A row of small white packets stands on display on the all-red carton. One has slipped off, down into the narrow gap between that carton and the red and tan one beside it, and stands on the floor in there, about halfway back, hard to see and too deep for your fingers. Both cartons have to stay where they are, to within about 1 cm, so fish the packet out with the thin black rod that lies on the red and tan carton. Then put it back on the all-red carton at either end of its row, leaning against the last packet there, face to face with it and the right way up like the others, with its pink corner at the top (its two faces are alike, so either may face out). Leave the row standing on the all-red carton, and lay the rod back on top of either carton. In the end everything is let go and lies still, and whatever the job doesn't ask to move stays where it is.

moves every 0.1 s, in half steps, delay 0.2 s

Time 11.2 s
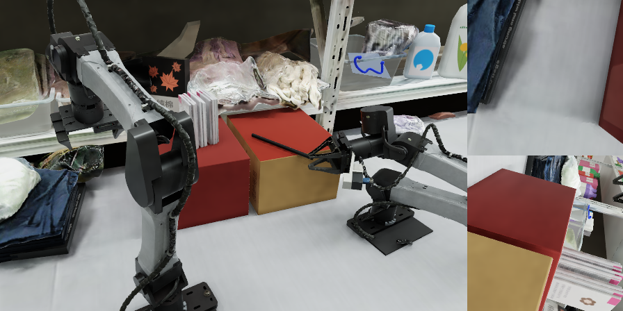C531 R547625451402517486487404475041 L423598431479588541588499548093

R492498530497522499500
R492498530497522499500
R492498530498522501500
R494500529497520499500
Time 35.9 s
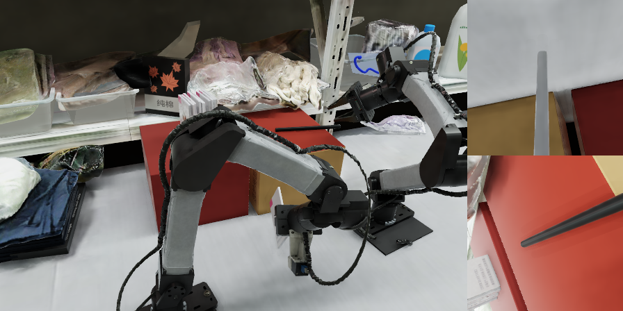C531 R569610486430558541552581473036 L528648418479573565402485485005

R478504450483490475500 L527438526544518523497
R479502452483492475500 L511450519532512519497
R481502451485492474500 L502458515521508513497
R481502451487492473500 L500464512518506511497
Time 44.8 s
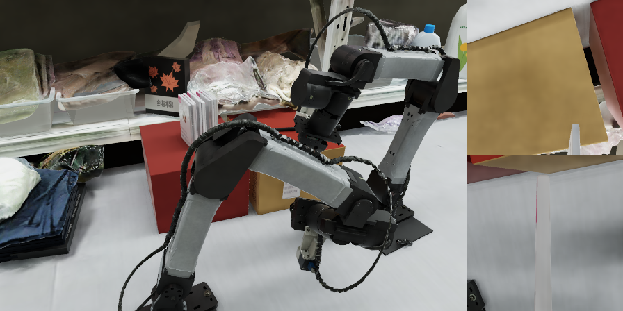C531 R539616437469594515595530512005 L537636417482547586403475493044

R491448549528492505497 L497492490498500501500
R477452555529492502497 L496492489
R462440562530492504497 L496492486498502501500
R465458548524492502497 L496492489
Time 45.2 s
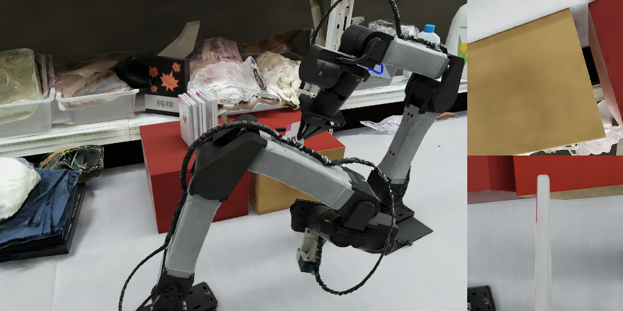C531 R538603443461589524592535520005 L537635415482547587403475494044

R459470549529492497497 L494492490
R451480554531492494497 L492490491497502499500
R433476564534492494497 L491490489
R445482553529494495497 L492490491499504498500
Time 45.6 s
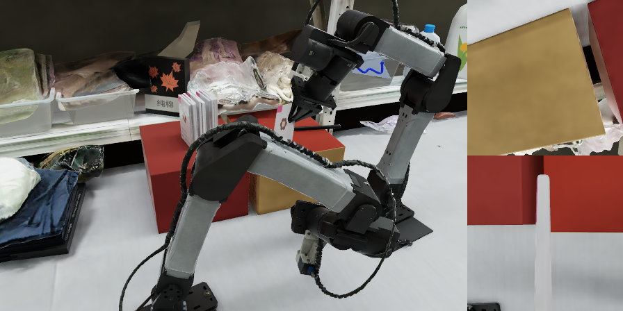C531 R533595450458586531590535525005 L537635414483547587403474495044

R444486555532492495497 L489488488
R439488558536494495497 L484486488499504498500
R428488572541496495497 L481482488
R420492577544496493497 L479482487499506498500
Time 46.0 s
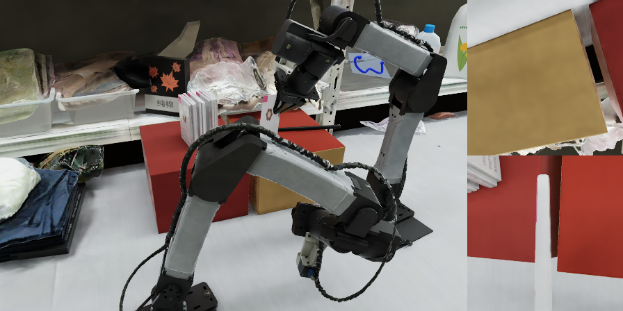C531 R526593456460583538590529531005 L537635412484547587404474497044

R419496579547496489497 L479482487499506498500
R432494570543498491497 L480484489
R431496568545498490497 L481484488499506498500
R434500566544498488497 L481486488497506499500
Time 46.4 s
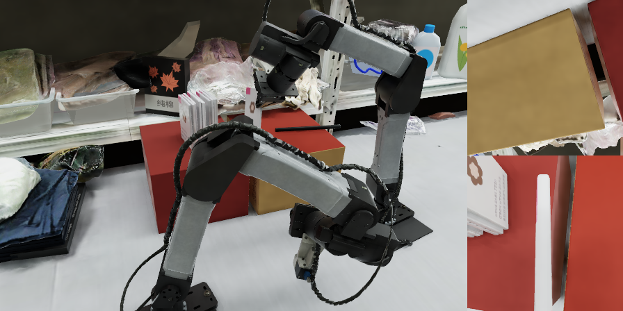C531 R515593467464577552591517538005 L535633410488547587403474500044

R439500563542498489497 L480486489
R444504555535498489497 L483486491499504498500
R451504547529498490497 L483488494
R454504541525498492497 L482490497498504501500
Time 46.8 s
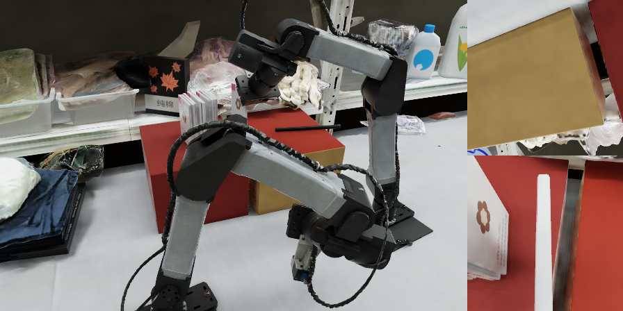C531 R507595474468571563591504541005 L535632408490547588403475503044

R460504535522498494497 L484490496
R464504530519498496497 L485490497
R469502527517500497497 L487490498
R471504526515500498497 L487492498
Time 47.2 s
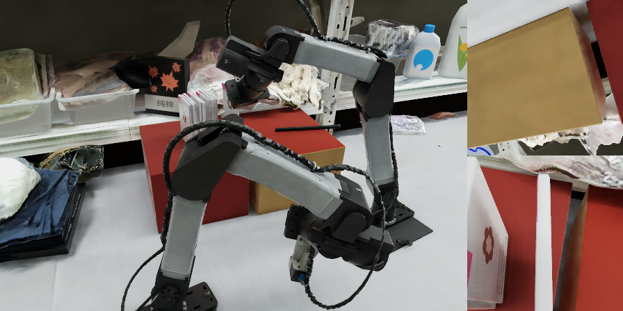C531 R501597479470566569589494544005 L534632407492547588403475504044

R473504525515502498497 L486492499
R473506525513502499497 L485492497498502501500
R475506524513502499497 L485490497
R477504520512502500497 L487492498
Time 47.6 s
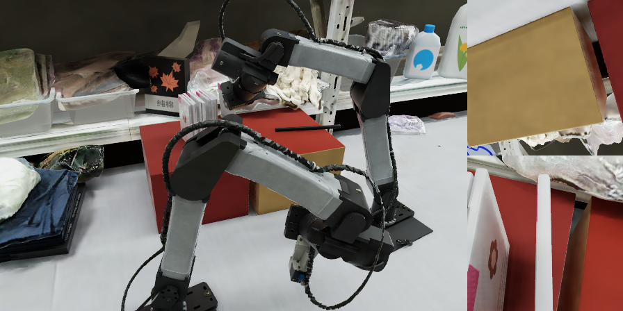C531 R499597481470564571588490546005 L533632406492547588403475505044

R482502517510502501497 L492494498
R486502515509504499497 L493496500
R486504515507504500497 L493496500
R487504514507504500497 L493496500
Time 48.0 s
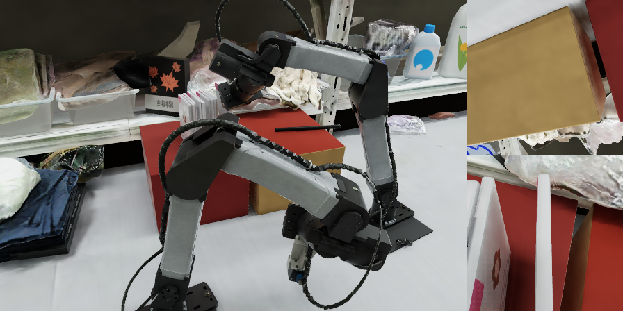C531 R497597482470563572588489546005 L533631406493547588403475505044

R489504513507504500497 L496498500
R491502512505504501497
R492502507
R495500503
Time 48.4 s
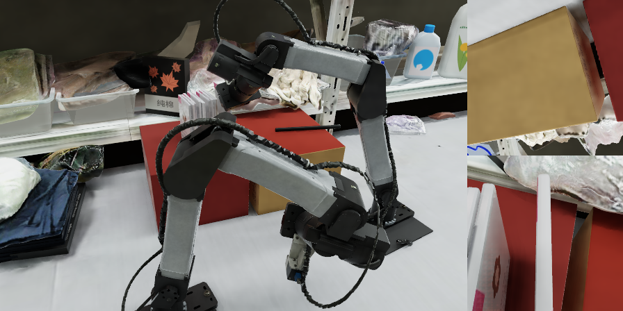C531 R496598483471561574588488545005 L532630406493548588403475505044

hold
hold
hold
hold
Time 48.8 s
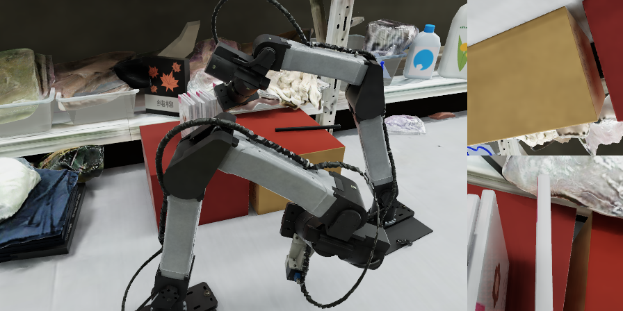C531 R496598484472560575589487544005 L532631406493548588403475505044

hold
hold
hold
hold
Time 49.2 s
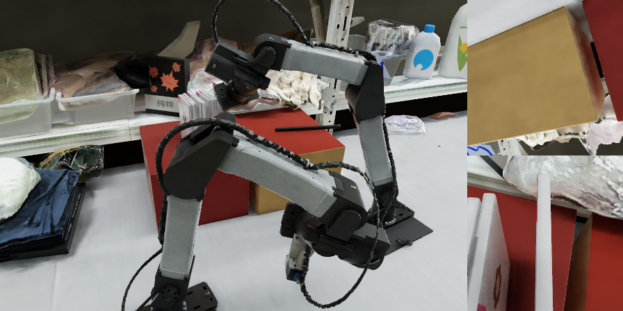C531 R496598484471560575589488544005 L532630406493548588403475506044

R496506498
R494510497
R491512496
R490516494
R490518494500502500497
R490516494
R494522497
R495524496
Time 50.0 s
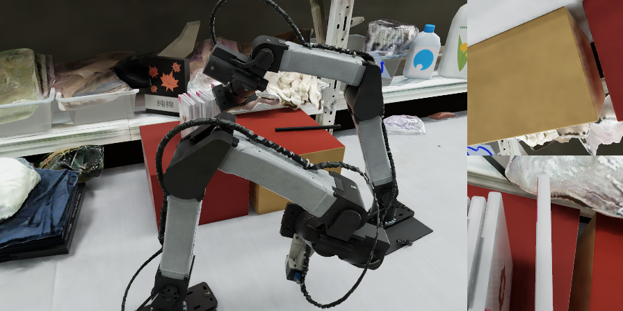C531 R494599484472560575589487544005 L532631406493548588403475506044

R498520497
R501522497
R501520497
R502518496
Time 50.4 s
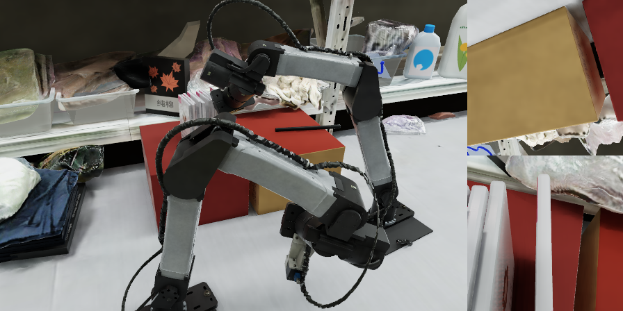C531 R493602484473560575589487543005 L532631406493548588403475506044

R500500500
R500500500500500500497
hold
R500502496
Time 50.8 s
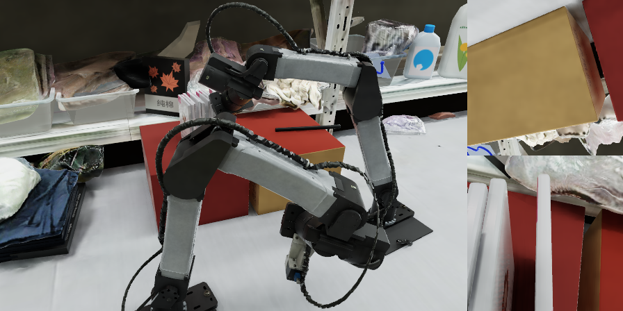C531 R493603484473559576590487542005 L532631406493548588403475506044

R500502496499498498514
R500502496499498498509
R500502496499498498506
R500504496
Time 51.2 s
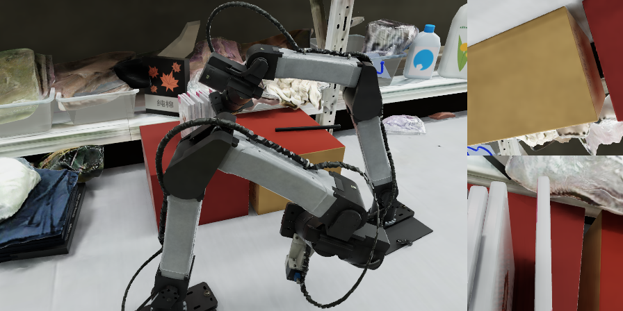C531 R493603484473558576590487542011 L532631406493548588403475506044

R500504496
R501504497
R501504497
R501504497
R501504497
R505504488
R508504477
R511504468
R515502461
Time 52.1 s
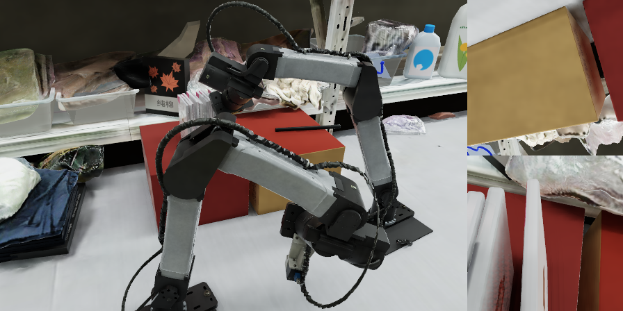C531 R493603484473559576590487542013 L532631406493548588403475506044

R521492456
R526484457
R526478469502506503500
R533462465503506505500
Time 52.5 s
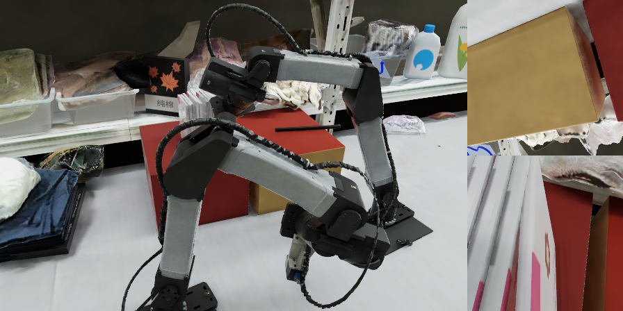C531 R494604478472560575588486545013 L532631406493548588403475506044

R538452457505508504500
R534460467504506502500
R525476483504506500500
R521498504505508497500
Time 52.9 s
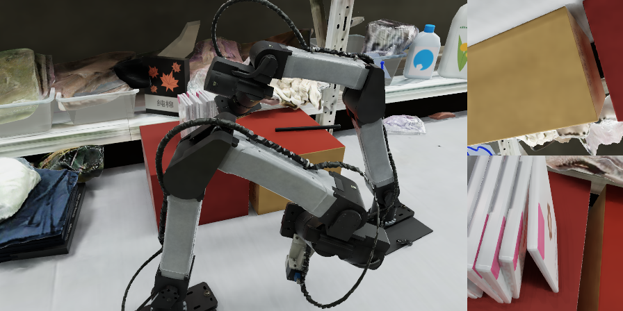C531 R496600472471561574588487545013 L532631406493548588403475506044

R515500510505508497500
R509498508506506499500
R508498509506506499500
R504496507504504500500
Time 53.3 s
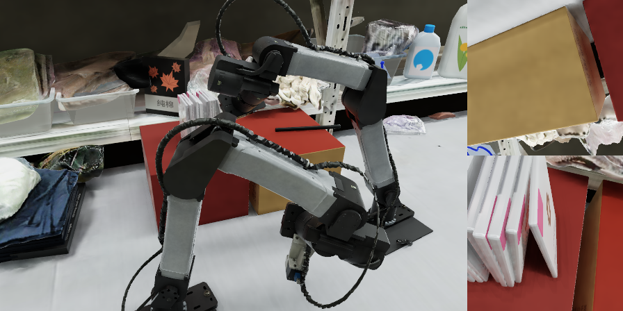C531 R498597468471561574588488545013 L532631406493548588403475506044

R503498505
R501496502
R501496502
hold
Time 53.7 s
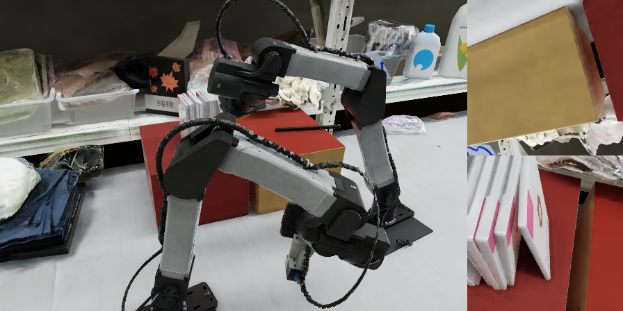C531 R499597469473559576589486543013 L532631406493548588403475506044

hold
hold
hold
hold
